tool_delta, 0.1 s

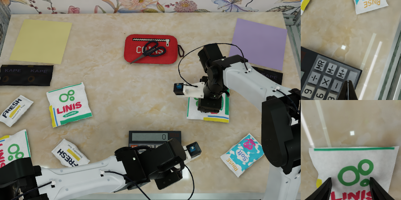R 175 839 385, -8 99 7, 14 -6 99, 60. L 64 807 165, 47 86 20, 39 0 -92, 0. Camera 864, -1 91 42, 100 1 0

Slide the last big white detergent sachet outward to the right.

R431483513508491501501 L502484475504502493500
